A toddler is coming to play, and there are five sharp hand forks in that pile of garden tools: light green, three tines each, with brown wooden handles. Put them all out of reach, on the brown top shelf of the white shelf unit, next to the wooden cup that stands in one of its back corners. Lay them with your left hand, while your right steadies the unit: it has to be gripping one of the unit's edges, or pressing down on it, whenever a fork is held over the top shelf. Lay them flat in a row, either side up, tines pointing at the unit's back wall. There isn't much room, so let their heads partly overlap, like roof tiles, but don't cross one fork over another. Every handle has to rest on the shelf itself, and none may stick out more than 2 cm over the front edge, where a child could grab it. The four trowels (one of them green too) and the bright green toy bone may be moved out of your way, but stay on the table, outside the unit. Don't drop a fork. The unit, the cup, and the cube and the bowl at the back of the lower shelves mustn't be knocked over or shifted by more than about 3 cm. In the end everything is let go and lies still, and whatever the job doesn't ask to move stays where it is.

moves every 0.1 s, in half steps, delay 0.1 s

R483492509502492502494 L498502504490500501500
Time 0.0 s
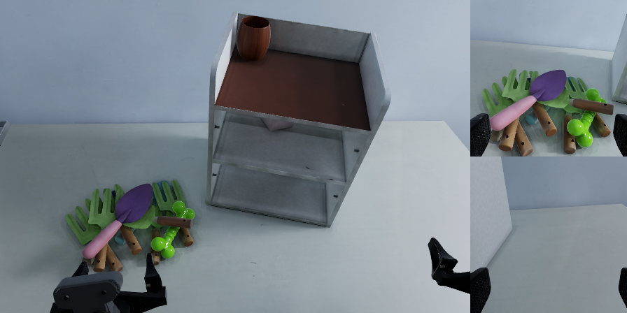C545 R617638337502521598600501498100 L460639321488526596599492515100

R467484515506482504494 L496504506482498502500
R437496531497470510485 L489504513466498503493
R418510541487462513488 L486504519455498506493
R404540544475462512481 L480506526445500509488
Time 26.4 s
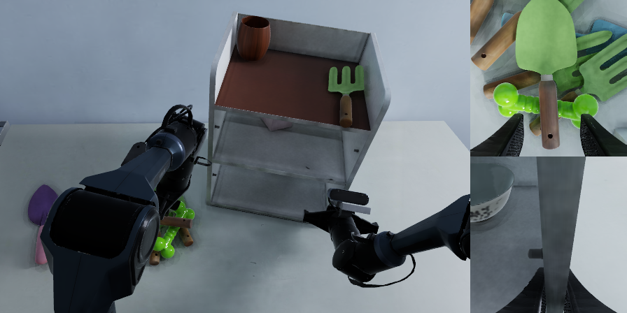C545 R573667379515544589599500484011 L474654364481598508522496597046

L494538499498498504489
L492554499497496506492
L492560505499494506500
L489554507501496506500
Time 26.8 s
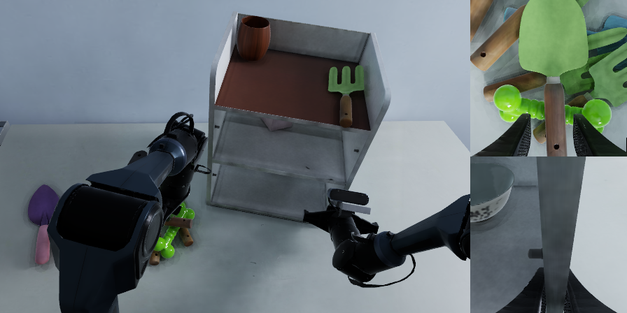C545 R573667379515544589599500484011 L474661362480598505521500598034

L491548509501496506500
L491538507502498504500
L493532507
L493522507
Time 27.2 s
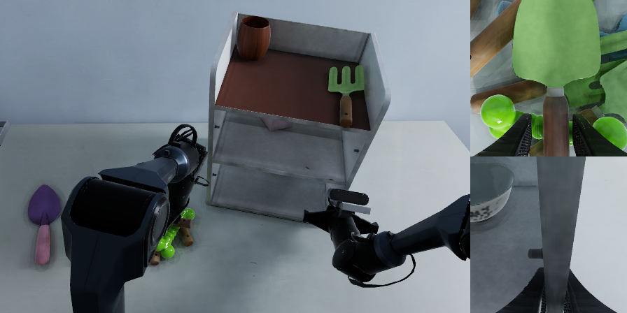C545 R573667379515544589599500484011 L473669363478598503518501598033

L495516508
L496508506
L496502506
L496500504
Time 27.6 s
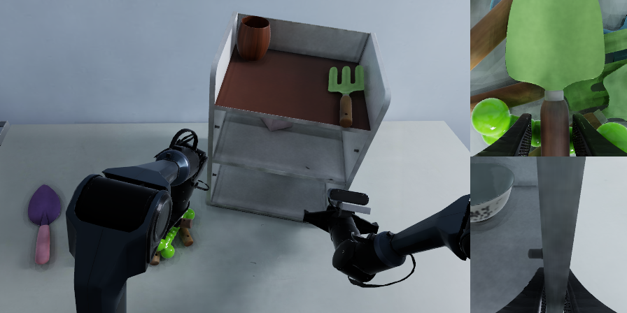C545 R573667379515544589599500484011 L473672363478598503519501598033

L496498504
L496498504504500504468
L496498506504500504468
L496498504502500502481
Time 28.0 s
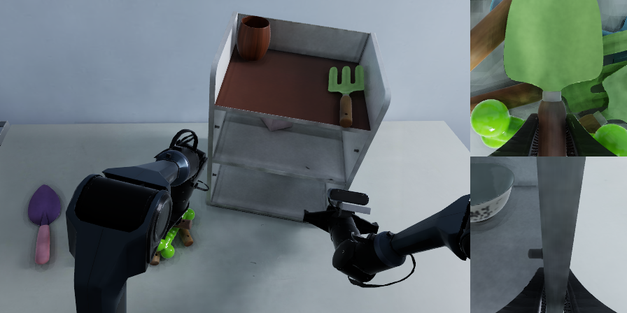C545 R573667379515544589599500484011 L473672363478597504518500598020

L498498502502502500481
L500498502500502500481
L500488502
L500476502
L500456502
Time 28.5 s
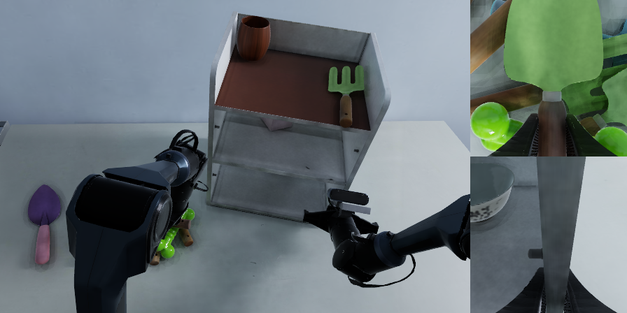C545 R573667379515544589599500484011 L472672363477597504518500598020

L502436502504500498490
L504418500506500499490
L506412499506500497490
L506424499504500496490
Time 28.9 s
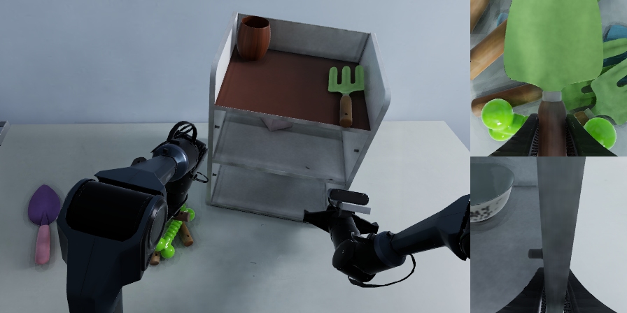C545 R573667379515544589599500484011 L472662364476597507519497598020

L508440497
L508462497
L508476497
L508482497
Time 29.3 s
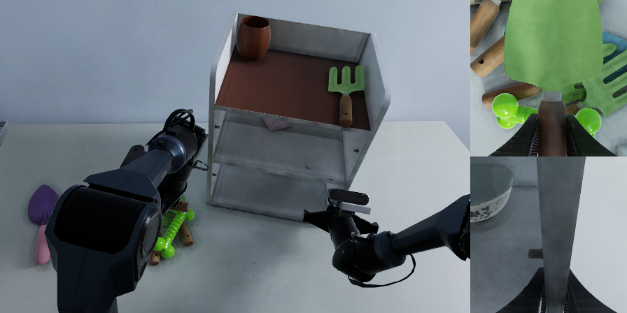C545 R573667379515544589599500484011 L472656364477597508519497598020

L508484499
L508484499
L508488499
L506494499
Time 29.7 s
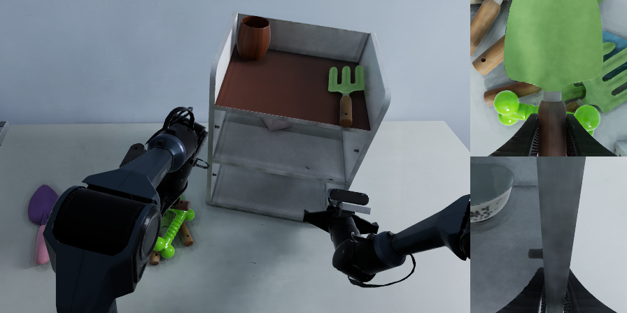C545 R573667379515544589599500484011 L472655364477597508519496598020

hold
hold
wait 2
L519500494502508500490
L539502487504514500490
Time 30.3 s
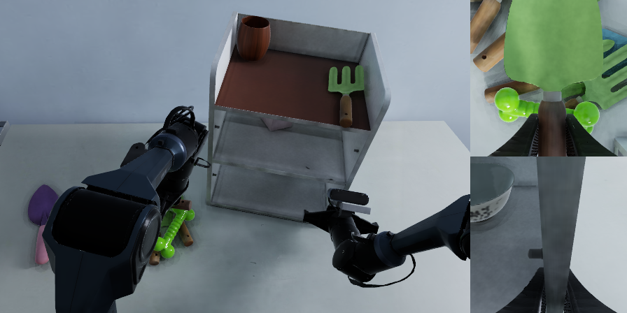C545 R573667379515544589599500484011 L473654364478597508519496598020

L570506476504526502490
L593512468504534504490
L614514462503542506490
L624512460505544506490
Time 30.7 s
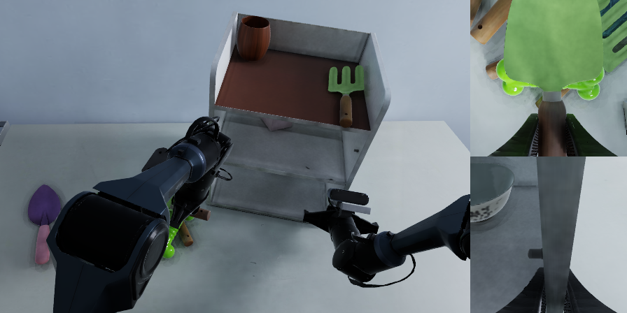C545 R573667379515544589599500484011 L486654359479597512535496594020

L620520460505544506490
L614530464505542506490
L593552470505538506490
L576572476505536506490
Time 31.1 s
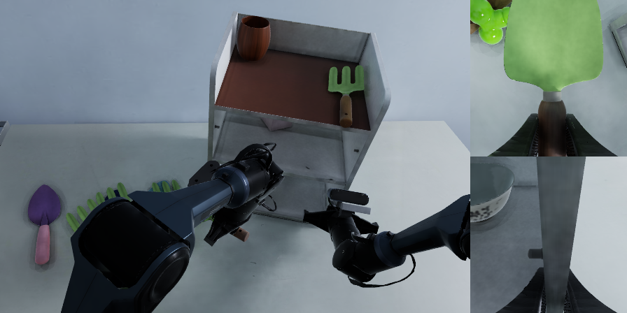C545 R573667379515544589599500484011 L507656351481596520558495581020

L551584486503532506490
L537588493503530506490
L522584498504524504490
L514578499504522504490
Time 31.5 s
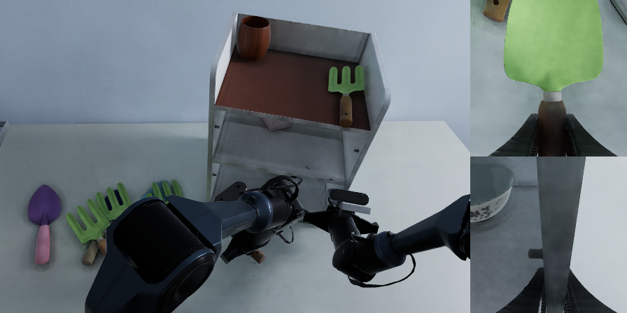C545 R573667379515544589599500484011 L516668348482595524572495570020

L506566501502514502490
L504558500502506502490
L502546500
L500538500
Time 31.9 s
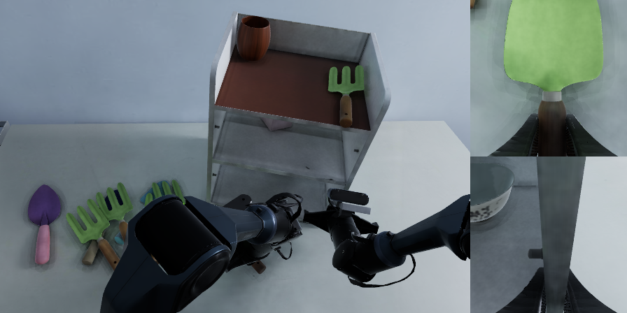C545 R573667379515544589599500484011 L518677348484595527576495564020

L496528500500502502516
L496520498500502502516
L494516497500502502512
L494516497
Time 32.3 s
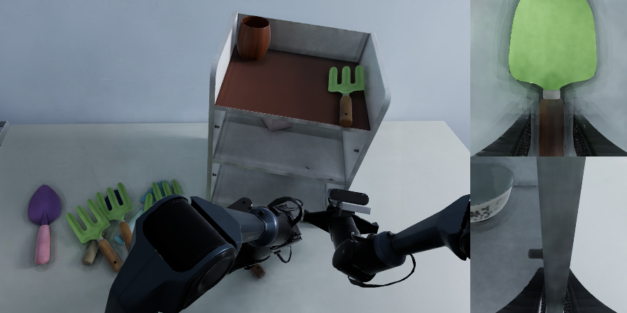C545 R573667379515544589599500484011 L519679349484595528576494564034

L492516497
L492516497
L494514497
L496510498
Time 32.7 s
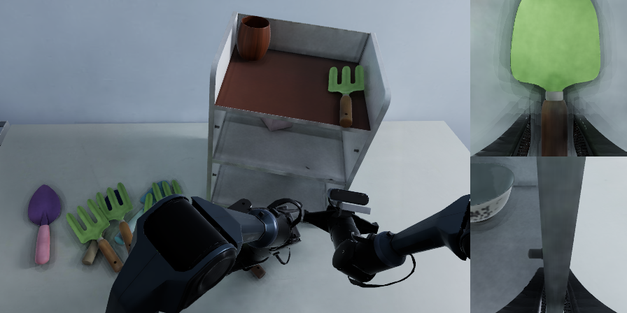C545 R573667379515544589599500484011 L518680348483595528577495564034

L498504500
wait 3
L500488500
L500474500
L500448500
L502426500500504500500
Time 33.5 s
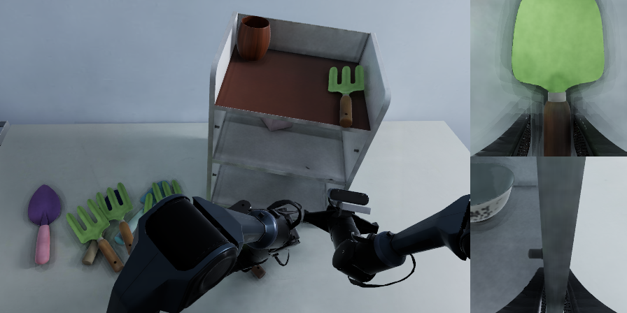C545 R573667379515544589599500484011 L518680348483595528577495563034

L502404500500518500500
L502396498502534500500
L480394502502548502508
L457396506504556502508
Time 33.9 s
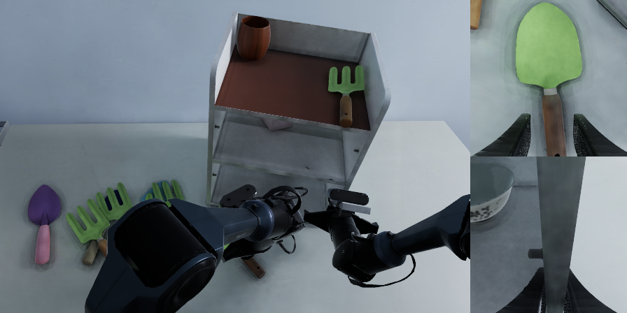C545 R573667379515544589599500484011 L518666349486594531585495553037

L427424512502558504508
L404454514501556506505
L404478514502554504500
L412488517502552500500
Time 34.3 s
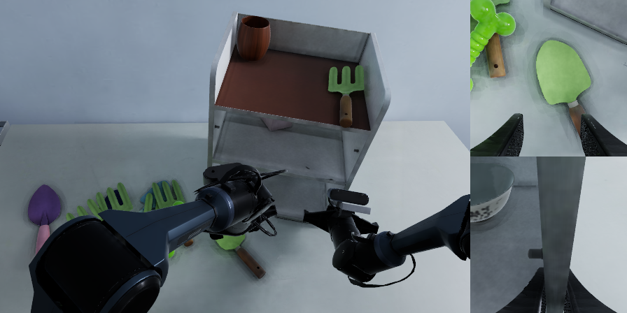C545 R573667379515544589599500484011 L505655351493594534597498524046

L424494518504548498500
L430496518506544499500
L436502519506542499500
L440504519506540499500
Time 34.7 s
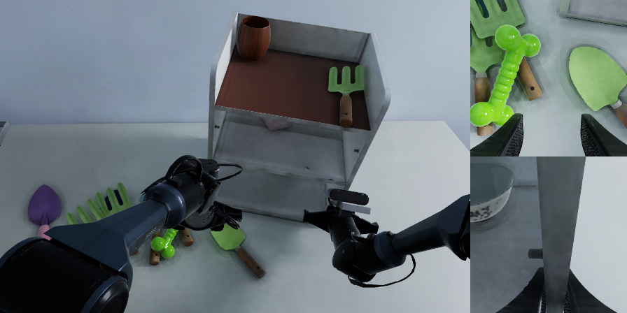C545 R573667379515544589599500484011 L491656353501594534600499498046

L444508517506538497500
L446510517508536497500
L456510516508532497500
L463510515506528499500
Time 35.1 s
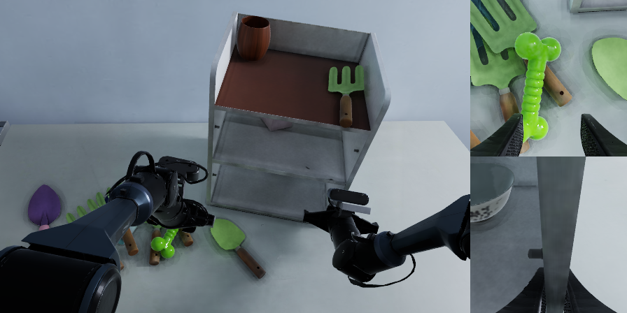C545 R573667379515544589599500484011 L480658355509594534597499477046

L475510512504520498500
L481508508504514498500
L491504507504506498500
L497500506
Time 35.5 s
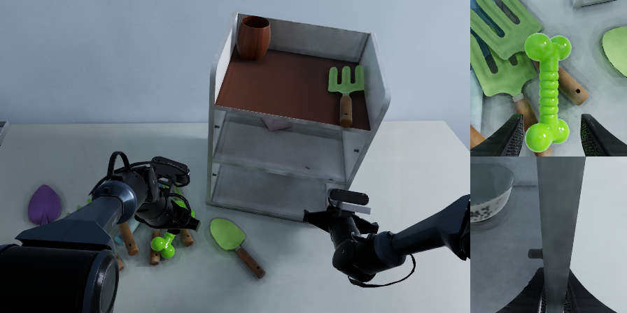C545 R573667379515544589599500484011 L476660356513593534594500465046

L501498506
L501496506
L501496506
L502496504
L500498504
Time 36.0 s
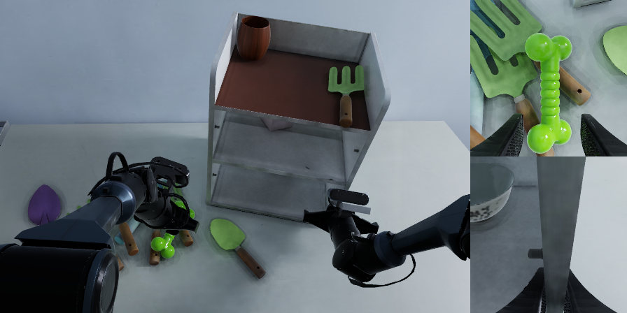C545 R573667379515544589599500484011 L475660356514593534593500464046

L500498504
hold
hold
hold
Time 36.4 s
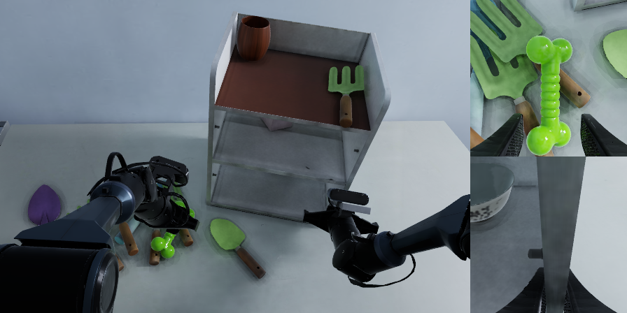C545 R573667379515544589599500484011 L475660357514593535594499465046

L501518508500500498488
L503536514500500498488
L504550518502500498492
L505556516
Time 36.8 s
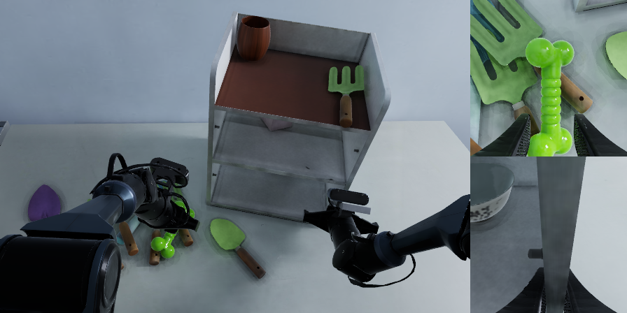C545 R573667379515544589599500484011 L476664358515592535594498465035

L503552512504500500500
L503548510
L503540506
L504532504
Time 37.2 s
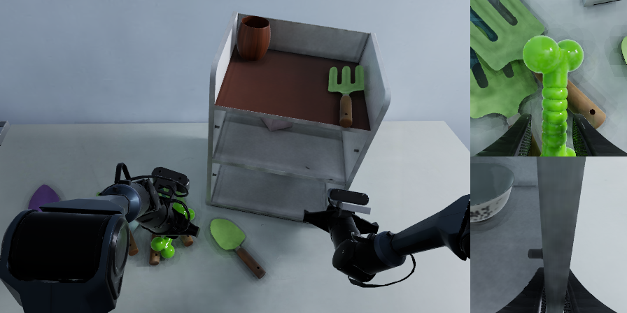C545 R573667379515544589599500484011 L476672361515592537594499466033

L504524502
L504518500
L504510498
L504506496
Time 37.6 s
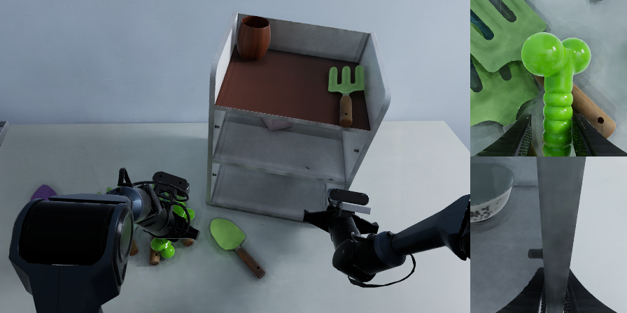C545 R573667379515544589599500484011 L476676362515592537594499466033

L504504496
L504502496
L504502496500500500468
L504502496500500498468
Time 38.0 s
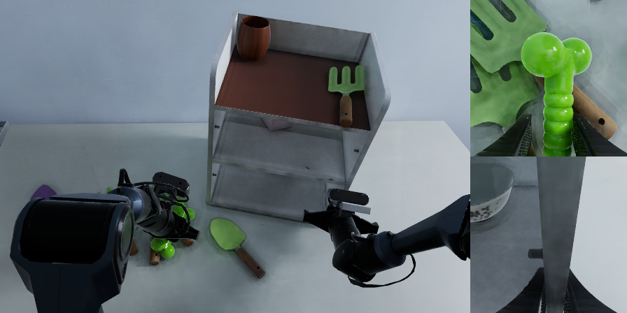C545 R573667379515544589599500484011 L476677362515592538594499466028

L504502496500500500479
L504502496498500500479
L502502496498500500479
L502492496
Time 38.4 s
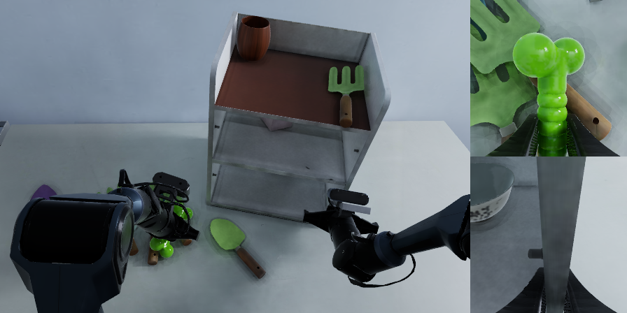C545 R573667379515544589599500484011 L476677362515591538594499466022

L502480496
L503460494
L502440496
L500422502
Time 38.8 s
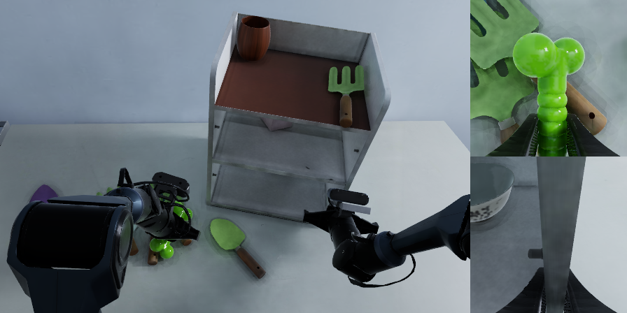C545 R573667379515544589599500484011 L476675360515592536594498467022

L497414506
L496422506
L496436504
L496458504
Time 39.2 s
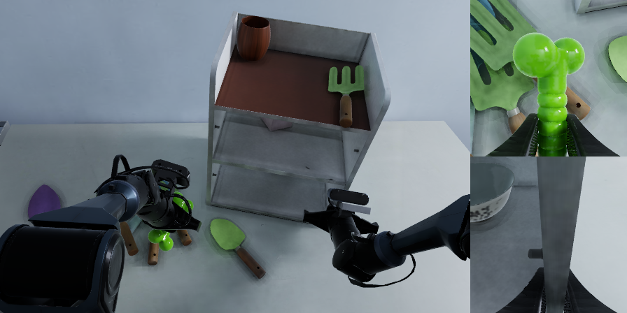C545 R573667379515544589599500484011 L476664359515592535594498466022

L496472506
L495478508
L495480510
L495480510
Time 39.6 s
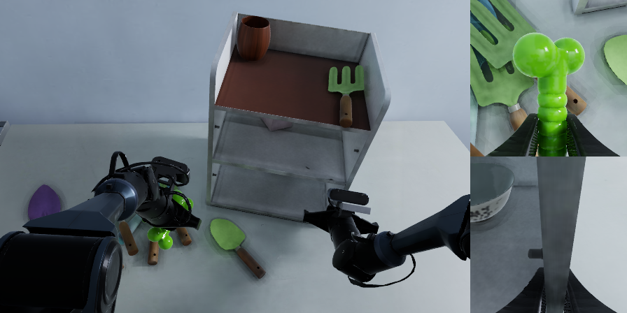C545 R573667379515544589599500484011 L476662359515592535594497466022

L495484510
L496490506
L498496502
hold
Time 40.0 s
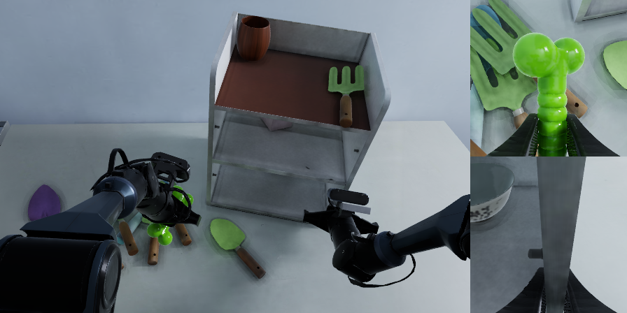C545 R573667379515544589599500484011 L476660360515592537594499465022

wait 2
L512502479496506496490
L522504460491510491490
L543510423483520487490
L559516395477528482490
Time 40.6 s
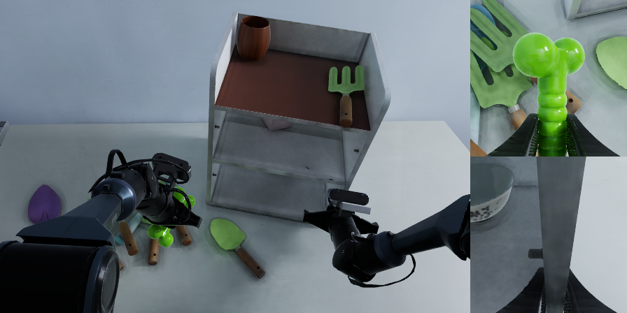C545 R573667379515544589599500484011 L478659357518592535592496462022

L566526383476532480490
L570534384474534480490
L563548401476532480490
L556560414478530480490
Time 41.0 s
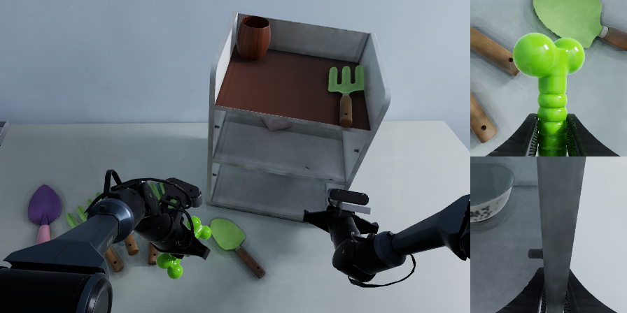C545 R573667379515544589599500484011 L487663340531593519584482449022

L541562437483524485490
L532566453483520487490
L521560470491512491490
L514556479494506496490
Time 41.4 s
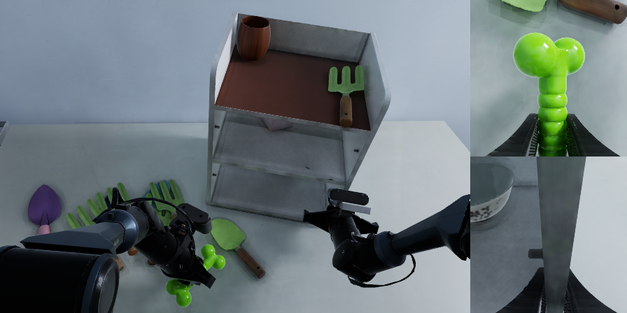C545 R573667379515544589599500484011 L493671331541591506575471441022

L509546485
L507536487
L507524487496500498514
L505518486496500498514
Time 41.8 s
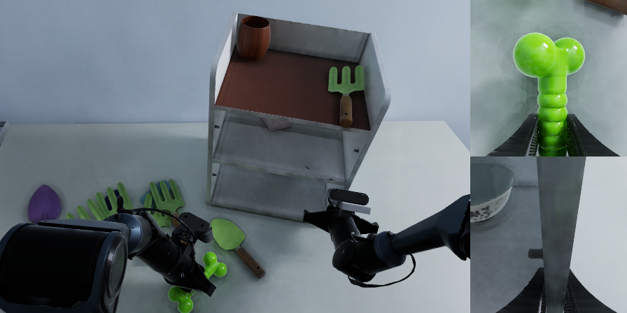C545 R573667379515544589599500484011 L493677330541591506574471440023

L505514486496500500511
L503512484
L503512484494500499500
L504512482492500499500
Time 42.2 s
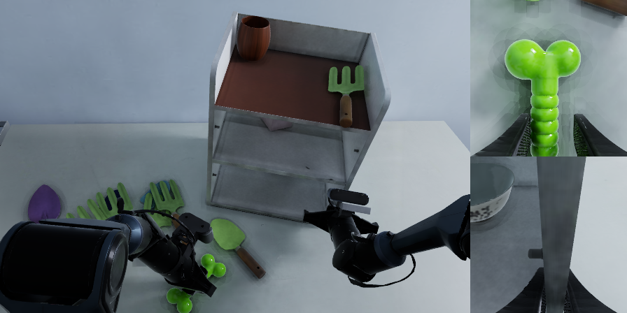C545 R573667379515544589599500484011 L494678331541591507574471439035

L503510486494500499500
L503508490
L503504494
L502502496
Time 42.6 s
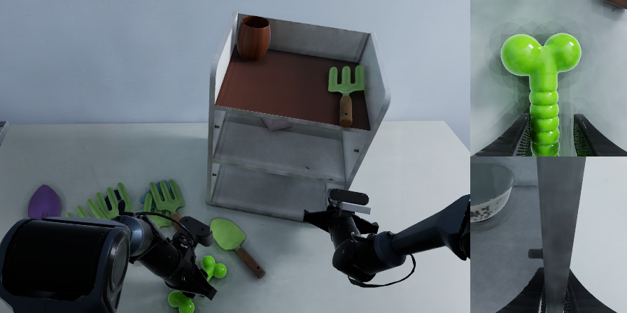C545 R573667379515544589599500484011 L494679329542591505574469440035

hold
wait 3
L500488500
L500476500
L500454500
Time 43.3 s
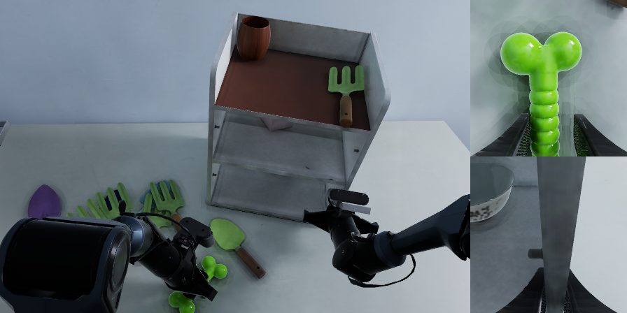C545 R573667379515544589599500484011 L494679329542591505574469441035

L500432500
L500434504512492499500
L497446506524482498500
L497452508536472497500
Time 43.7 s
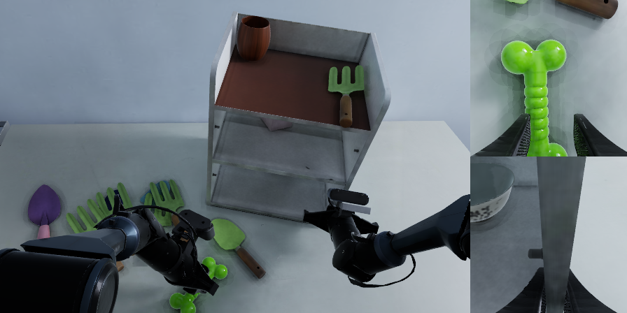C545 R573667379515544589599500484011 L494670328542590508575470442035

L497454510545464496500
L497446516549458490500
L494440520551458486500
L491438531554458485506
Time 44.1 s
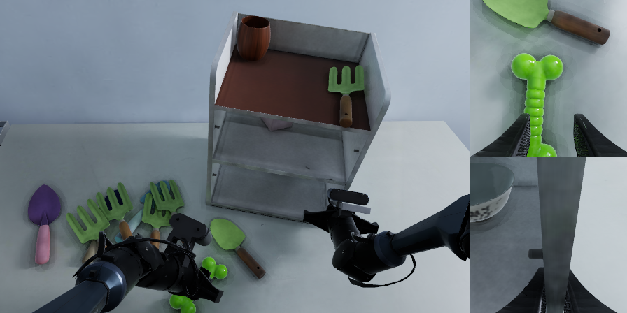C545 R573667379515544589599500484011 L495663327541584535584480449035

L486436543554456485506
L476458570543450496507
L468480594530444507505
L463498601521438516500
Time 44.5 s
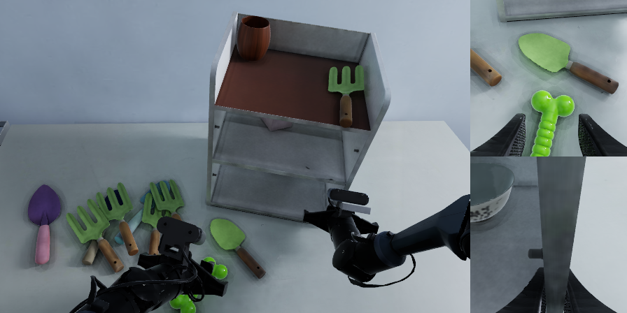C545 R573667379515544589599500484011 L493657333534570563593487465043

L463512601512434519500
L466512591512434521500
L469514582510434521500
L472510572514436519500
